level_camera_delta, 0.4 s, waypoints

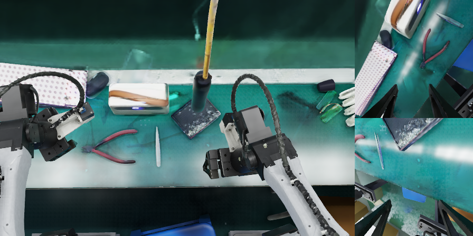R 113 974 139, -35 93 0, 92 35 15, 92. L -262 918 208, 21 95 25, 51 11 -85, 59. Camera 1054, 0 97 26, 100 0 0

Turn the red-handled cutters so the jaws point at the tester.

R359488483531452516501 L483426510507459488501
